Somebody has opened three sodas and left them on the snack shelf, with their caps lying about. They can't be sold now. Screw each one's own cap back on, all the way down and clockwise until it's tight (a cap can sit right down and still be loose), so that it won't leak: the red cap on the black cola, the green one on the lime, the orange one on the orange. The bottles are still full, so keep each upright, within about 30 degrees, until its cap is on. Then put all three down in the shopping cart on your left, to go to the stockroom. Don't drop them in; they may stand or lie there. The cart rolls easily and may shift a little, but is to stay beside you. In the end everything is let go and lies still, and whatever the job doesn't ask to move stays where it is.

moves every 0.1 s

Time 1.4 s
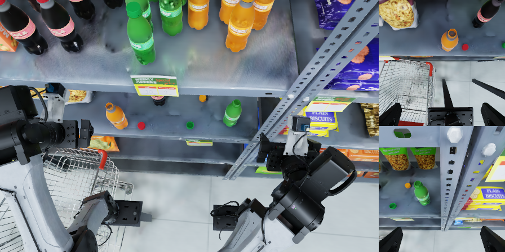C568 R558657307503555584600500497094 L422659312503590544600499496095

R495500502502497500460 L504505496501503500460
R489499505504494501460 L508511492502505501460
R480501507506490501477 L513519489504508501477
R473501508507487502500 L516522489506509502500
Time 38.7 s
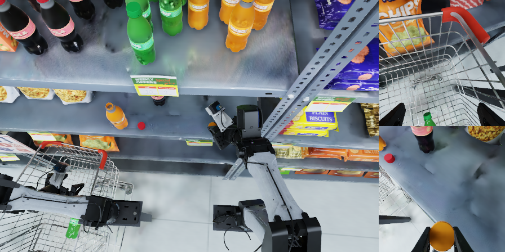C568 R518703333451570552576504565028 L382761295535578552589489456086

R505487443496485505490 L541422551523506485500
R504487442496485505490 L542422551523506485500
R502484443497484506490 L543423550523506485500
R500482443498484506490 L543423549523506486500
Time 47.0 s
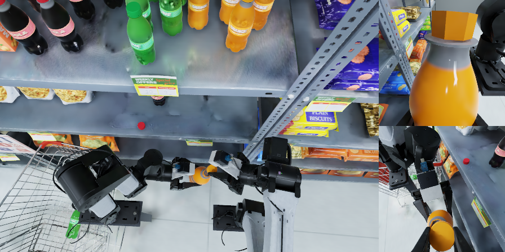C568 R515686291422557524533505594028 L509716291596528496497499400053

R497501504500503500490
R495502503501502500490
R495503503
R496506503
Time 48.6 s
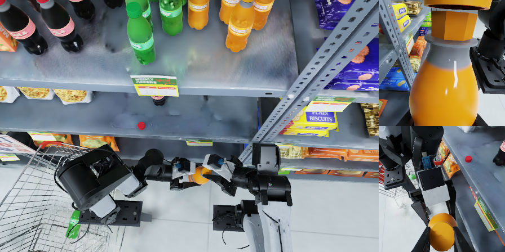C568 R511692291422557525533504594028 L509718292595530497498497400053

R500504500 L502493498502502497490
R500504499 L502493498502502497490
R500504500 L502493499502502497490
R500504499 L501494499502502497490
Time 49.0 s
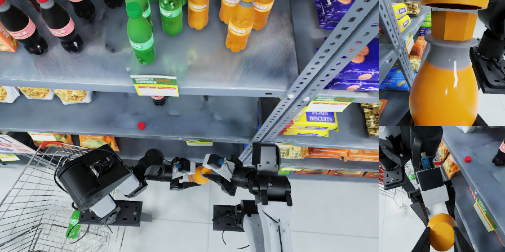C568 R511692291422557526534503594028 L509718292595530497498497400053

R500504499 L502494499502502497490
R500504498 L502494498502502497490
R501501496 L502494499502502498490
R502497494497499499490 L501494499502501498490
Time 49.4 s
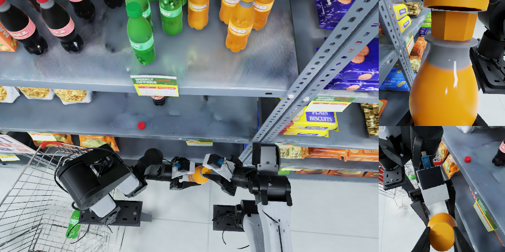C568 R511692291422557526534504594028 L508718292595530497498497400053

R503491496 L501495499
R504486498 L502495500
R504485500499499500490 L501498501
R504484503502500500490 L498506501499498503490
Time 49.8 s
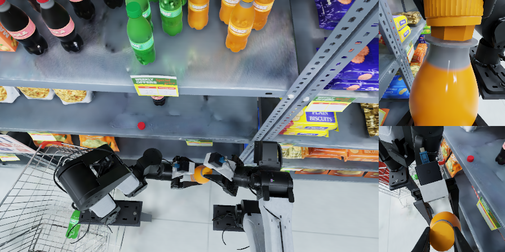C568 R511690290421557523533508594028 L510714292597524496496501400053

R503487503503500499490 L497510500497498504490
R503490504504500499490 L496512500497498505490
R503492504504501499490 L496512500496498505490
R503492504504501499490 L496513500496498505490
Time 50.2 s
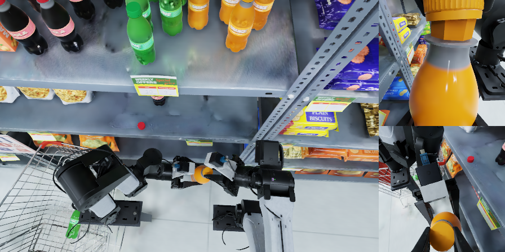C568 R512689290421557522533508594028 L510714292597524496495502400053

R502492504504500499490 L496512500496498505490
R502492504504500499490 L496510500497498504490
R501493503503500499490 L497509501497498503490
R501495502 L497506501498498502490
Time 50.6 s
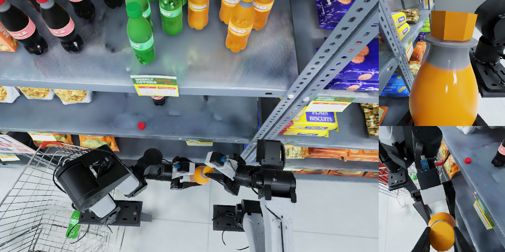C568 R512688290422558524533505594028 L509715292596526496496500400053

R500498501 L499504501
L499504501
L499503500
L499503500
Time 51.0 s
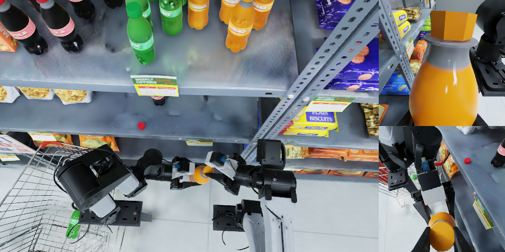C568 R512687291422558524533505594028 L509716292596527497497499400053

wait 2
L501498500
L501497500
L501497501
L501497501
L501497501
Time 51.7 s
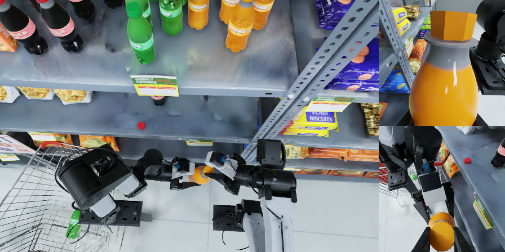C568 R512687291422558524533505594028 L509717292596528497497498400053

L501497500
L501498501
L501498501
L501498501
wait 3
R500502501
R499504503
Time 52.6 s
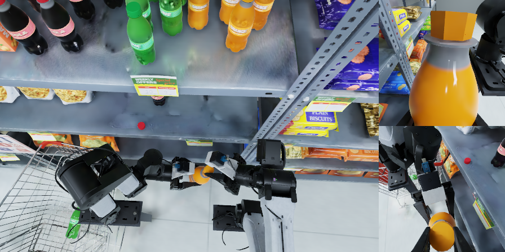C568 R512687291422558524533505594028 L509717292596527497497498400053

R499505504
R499506504
R499509502
R498511500
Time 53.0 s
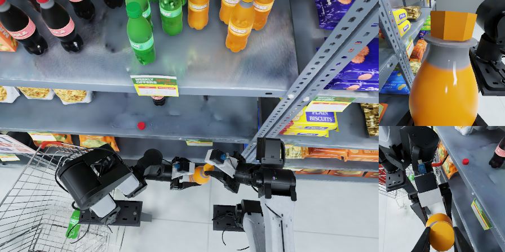C568 R512688292422558525534505594028 L509717292596527497497498400053

R498514499
R498515499
R498515498
R498515498
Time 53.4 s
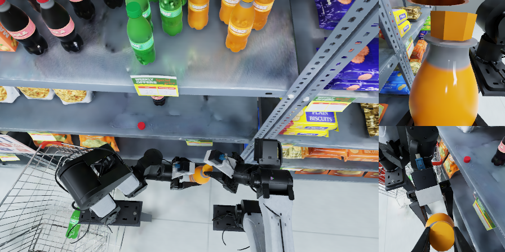C568 R512690292422558524534506594028 L509717292596527497497498400053

R498514497
R498513497
R499512497 L500498499
R500511498 L501497499
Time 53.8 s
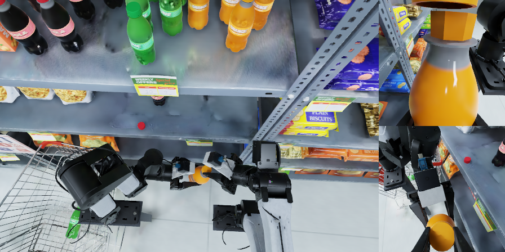C568 R511691292422557525534504594028 L509717292596529497498497400053

R500510498 L501496499
R500510498 L501496499
R500510497 L500496500
R501511497 L500496500
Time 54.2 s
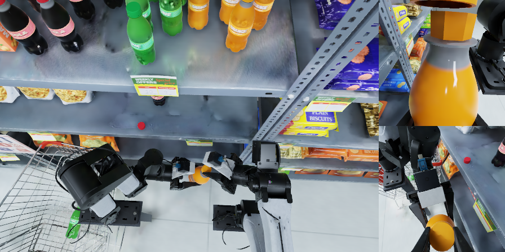C568 R511692292422557525534504594028 L509718292596529497498497400053

R501510497 L501496500
R501508497497500498490 L502494499503501498490
R501507498497500498490 L502493500503501498490
R501507498 L501493501503501498490
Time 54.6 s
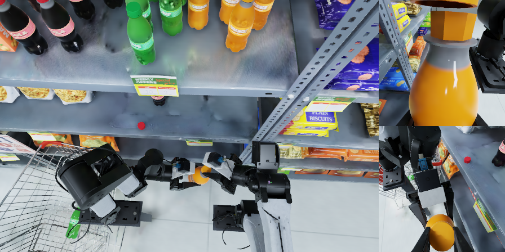C568 R511692292422557525533504594028 L508718292595530497498496400053

R502503495497499498490 L501493501503501498490
R503500493496499498490 L501493501503501498490
R504494495496499498490 L502494500503501498490
R504490496497499499490 L502495500
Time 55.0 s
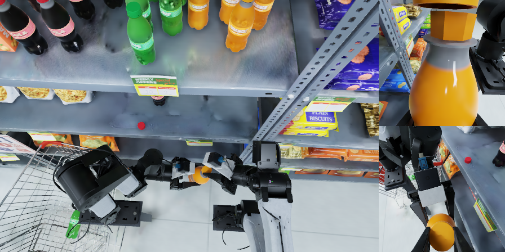C568 R511691291422557524533505594028 L509717292596528497498498400053

R504489499 L501498500
R504489500500500499490
R503490502 L499505499
R502491503503500499490 L497510497496500503490
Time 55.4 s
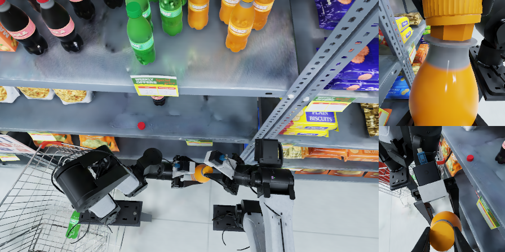C568 R512690290422558522533509594028 L510714293597524497497502400053

R502494503 L496512496496500504490
R502494504503500499490 L496512497496500504490
R502494504503500499490 L496512497496499504490
R502494504503500499490 L496512497496499504490
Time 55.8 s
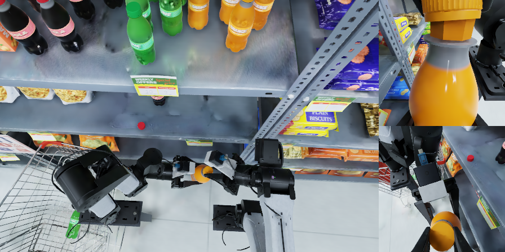C568 R512689290422559522533509594028 L510714292597525497496502400053

R502495504503500499490 L496511497496499504490
R500497502 L497508499497499503490
L499506501498499502490
L499505501498499502490
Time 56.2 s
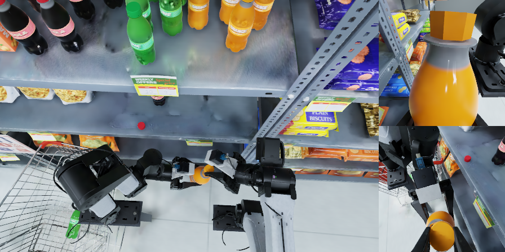C568 R513688291423559523533506594028 L509716291596526496496500400053

L499504501
hold
hold
hold
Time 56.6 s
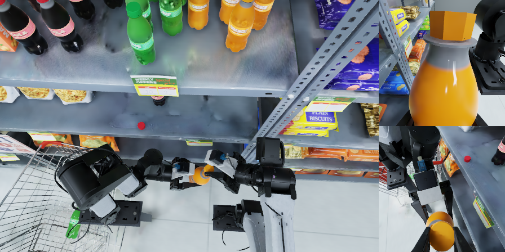C568 R513688291423559524533506594028 L509717291596528495496499400053

L501499502
L501498502
L501498502
L501498502
L501498502
L501498502
L501498502
L501498502
L501498501
L501498501
L501498501
R500500499500500501490 L501498501
R499501499501500502490 L501498501
R499503500
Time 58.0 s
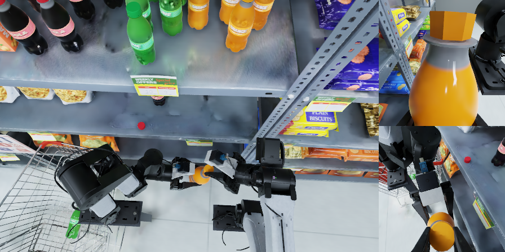C568 R512688291423559524533506594028 L509717292596528496496499400053

R499505500
R499509500
R499512499
R498514499
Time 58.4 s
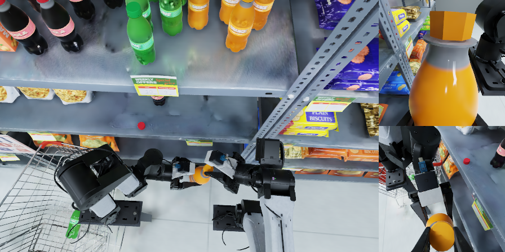C568 R512689292422557525533504594028 L509717292596528496496499400053

R498514499
R498514499
R498515499
R499514498
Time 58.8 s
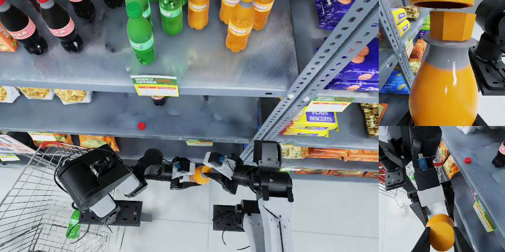C568 R511691291421557525533504594028 L509717292596528496497498400053

R499514498
R500513498497501499490 L501498499
R501512498497501499490 L501497499
R501512497496501499490 L501496500
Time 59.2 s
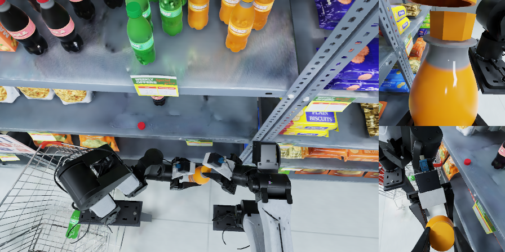C568 R511691292421556526533503595028 L509718292596529496497498400053

R502512497496501499490 L501496500
R502512497496501498490 L501496500
R502512497496501498490 L501496500
R502512497496501498490 L501496500
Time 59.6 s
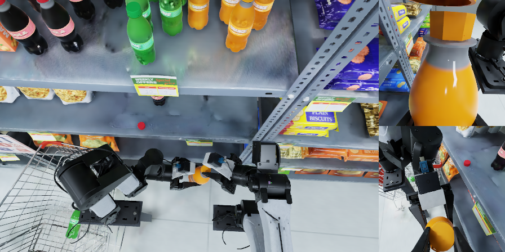C568 R510691292420555526532502595028 L509718292595530497497497400053

R503511497496501498490 L501495500
R503511497496501497490 L501495500
R503511497496501497490 L501495500
R504507495495500497490 L501495499
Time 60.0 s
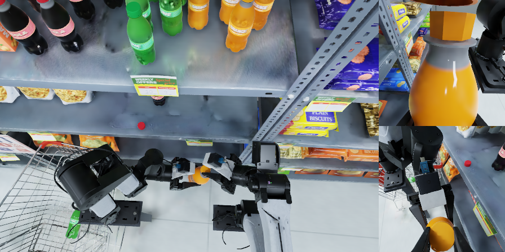C568 R510692292420554525532503595028 L509718292595530497497497400053

R505503493495500497490 L502495500
R506497494495500497490 L502494500
R506491497497500497490 L502494501
R505489499498500497490 L501496500
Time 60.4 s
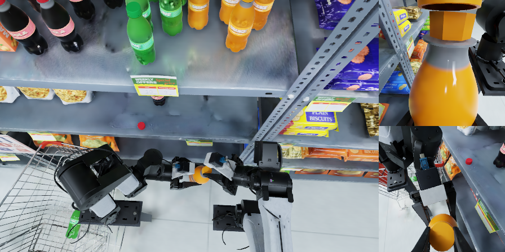C568 R511690291420556524533506594028 L509716292596527497497500400053

R505489501
R503492501 L500504498
R503494503 L499508498497500503490
R503494504504501498490 L497511498496499505490
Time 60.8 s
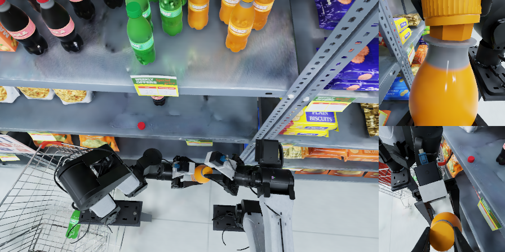C568 R512690290421557522532509594028 L510714292597523496496502400053

R503494504504501498490 L496512499496499505490
R503494504504501499490 L496512499496499505490
R502494505504501499490 L496511499496499505490
R502494504504500499490 L497510498497499504490
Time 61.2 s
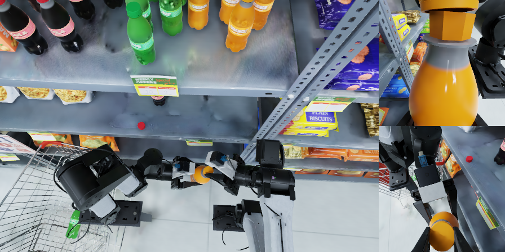C568 R512689290421557523533508594028 L510715292597525496496500400053

R500495503503499499490 L498507499498499503490
R500496502 L498504500
L498504501
L499502501
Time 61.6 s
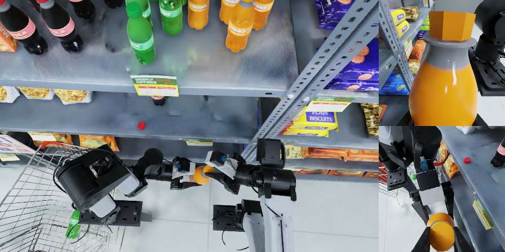C568 R513688291422558524533505594028 L509716291596527495496498400053

hold
hold
hold
hold
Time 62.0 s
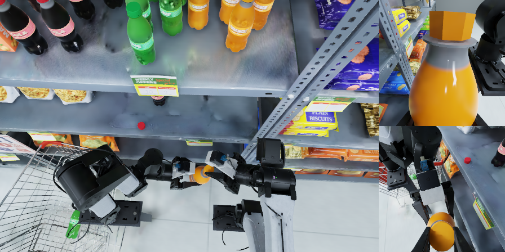C568 R513688291422558524533505594028 L509717292596528496497498400053

hold
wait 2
R500501499502501500490
R500503498505502499490
R499505497506502498490
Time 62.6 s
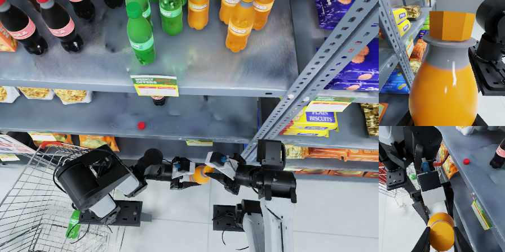C568 R512687291422557526533502594028 L509717292596528497497498400053

R499508496504502498490
R499511498
R501510500
R501509501
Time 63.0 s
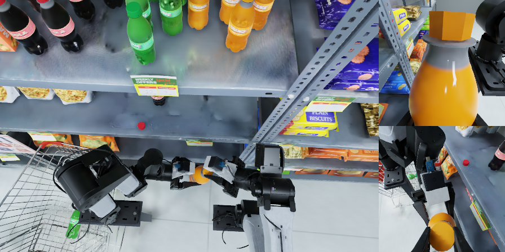C568 R512688290423557528533499594028 L509717292596528497497499400053

R501508501
R501508501
R501507500
R501507500
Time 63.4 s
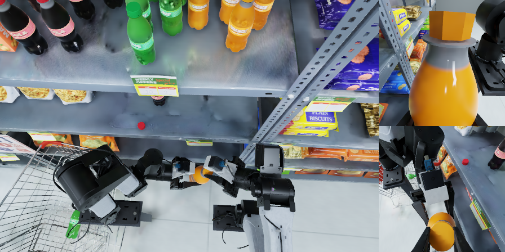C568 R512689290423557528534499594028 L509717292596528497497499400053

R501506500
R500503501
hold
hold
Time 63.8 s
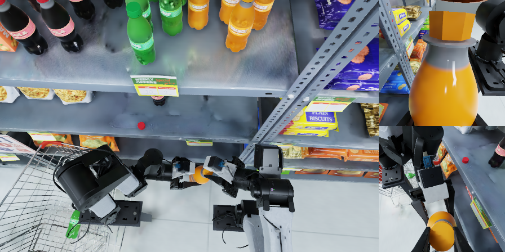C568 R512690290424558528535499594028 L509717292596528497497499400053

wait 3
R500501501
R501501502
R500502502
R500502502
R499504502
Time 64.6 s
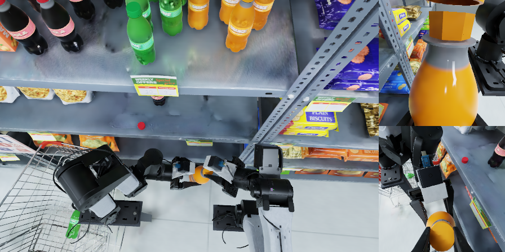C568 R512690290424558529535499594028 L509717292596528497497499400053

R499504502
R499505502
R499504502
R499505502
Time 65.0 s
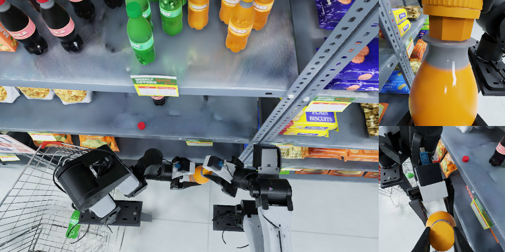C568 R512692290424558528535500594028 L509717292596528497497499400053

R499505502
R499505501
R499505501
R500504501
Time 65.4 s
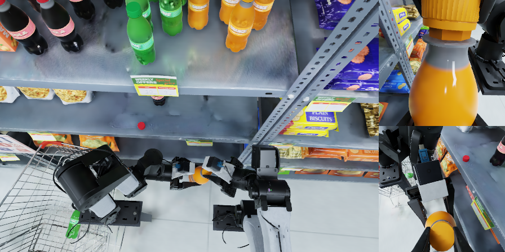C568 R511693290423558529535499594028 L509717292596528497497498400053

R500503501
R500502501 L501498500
L501498500
L501497500
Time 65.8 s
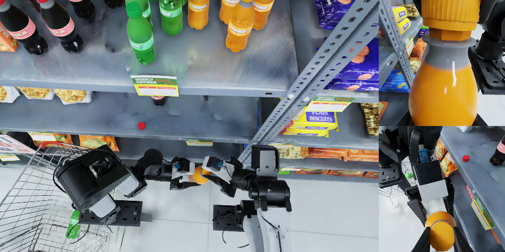C568 R511694291423557529535500594028 L509717292596529497497498400053

L501498501
L501498500
L501498500
L501497500
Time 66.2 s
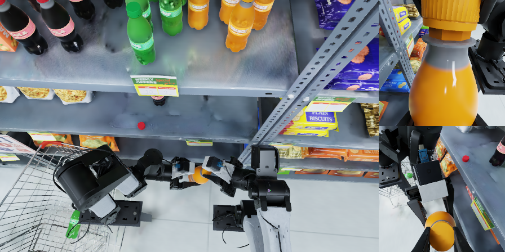C568 R511694291423557529535499594028 L509717292596529497498498400053

L501498500
L501498500
L501498500
L501498500
L501498500
L501498500
L501498499
L501498499
L501498500
L501498500
R501501500500500500527 L501498500
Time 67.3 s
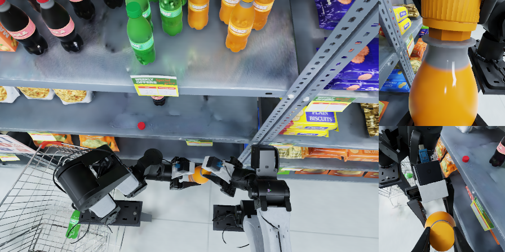C568 R511694291423557529535499594028 L509717292596529497498498400053

R501501500500500500527 L501498499
R501500500500500500519
R499495500 L498507501498498503490
R498494500 L497511501496498504490
